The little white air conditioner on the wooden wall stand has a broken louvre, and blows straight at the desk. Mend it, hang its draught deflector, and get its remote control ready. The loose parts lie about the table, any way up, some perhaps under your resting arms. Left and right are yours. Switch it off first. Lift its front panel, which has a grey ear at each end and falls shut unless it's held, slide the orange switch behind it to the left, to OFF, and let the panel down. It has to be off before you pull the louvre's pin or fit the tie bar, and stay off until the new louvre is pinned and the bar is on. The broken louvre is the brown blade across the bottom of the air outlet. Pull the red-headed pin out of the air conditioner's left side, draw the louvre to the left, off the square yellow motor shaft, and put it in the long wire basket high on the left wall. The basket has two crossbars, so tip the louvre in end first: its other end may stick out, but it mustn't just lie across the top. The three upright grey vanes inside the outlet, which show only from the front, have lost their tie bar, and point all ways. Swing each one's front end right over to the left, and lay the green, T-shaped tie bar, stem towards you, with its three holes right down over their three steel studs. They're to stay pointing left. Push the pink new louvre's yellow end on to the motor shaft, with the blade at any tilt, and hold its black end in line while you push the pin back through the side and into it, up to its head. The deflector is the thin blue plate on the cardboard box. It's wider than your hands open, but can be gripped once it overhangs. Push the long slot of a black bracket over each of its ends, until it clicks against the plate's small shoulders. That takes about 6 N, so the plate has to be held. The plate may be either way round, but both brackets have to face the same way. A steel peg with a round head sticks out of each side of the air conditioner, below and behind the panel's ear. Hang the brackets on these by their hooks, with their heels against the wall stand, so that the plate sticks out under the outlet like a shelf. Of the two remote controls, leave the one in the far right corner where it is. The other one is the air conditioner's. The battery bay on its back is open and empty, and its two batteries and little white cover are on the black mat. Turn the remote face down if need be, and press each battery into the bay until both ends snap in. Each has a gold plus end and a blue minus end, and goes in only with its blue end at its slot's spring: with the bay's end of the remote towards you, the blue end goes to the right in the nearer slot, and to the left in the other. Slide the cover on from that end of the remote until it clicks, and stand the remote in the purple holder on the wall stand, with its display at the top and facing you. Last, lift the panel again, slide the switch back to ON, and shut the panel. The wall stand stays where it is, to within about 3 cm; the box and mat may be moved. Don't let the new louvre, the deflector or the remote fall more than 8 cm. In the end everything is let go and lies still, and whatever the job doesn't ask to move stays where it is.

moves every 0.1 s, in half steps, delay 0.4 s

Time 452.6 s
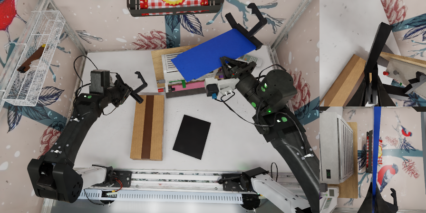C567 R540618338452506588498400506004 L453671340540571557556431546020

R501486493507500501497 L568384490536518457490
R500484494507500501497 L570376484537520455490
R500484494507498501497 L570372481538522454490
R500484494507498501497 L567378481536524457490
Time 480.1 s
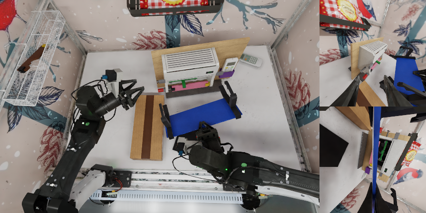C567 R526664298486542589474411538004 L468642330579512561562479424051

R505556544509516520497 L489550500503502514500
R504556548506512514497 L489552500502502513500
R498542548506508514497 L489552500500502511500
R495520540507506513497 L491546497497500509500
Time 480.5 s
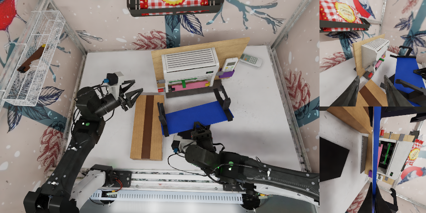C567 R523672302486538592485408536004 L467644331578513561562492422051

R495514537506502508497 L493544499496500507500
R495512537504500504497 L494544497494500506500
R499512533 L493542499493500504500
R498510528501502499497 L494542497490500502500
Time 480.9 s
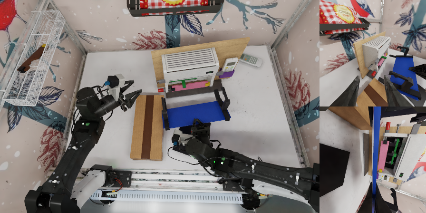C567 R525681309489536593492407535004 L465646331577513562562500422051

R495504523 L494540497490500502500
R495500526501502501497 L496540496487500502500
R498498523 L496538496487500502500
R495496523 L496540496486500500500
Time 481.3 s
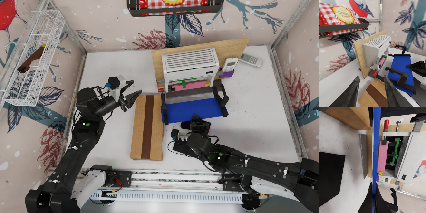C567 R523682313488533593495406533004 L465647331577513562562504422051

R495496523 L494538497486500500500
R495496523 L496540496486500500500
R499498516501502499497 L497534497484500499500
R500500508500502497497 L499532499484498499500
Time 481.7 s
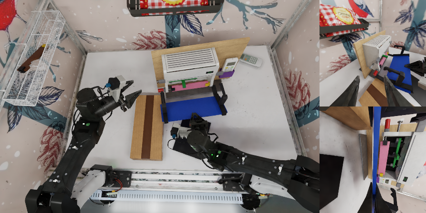C567 R523683315488533593496406533004 L465647331577513562562505422051

R500498506 L499532499484498499500
R502500507 L499532499484498499500
R502500507 L497532500484498499500
R502500507 L497532500484498499500
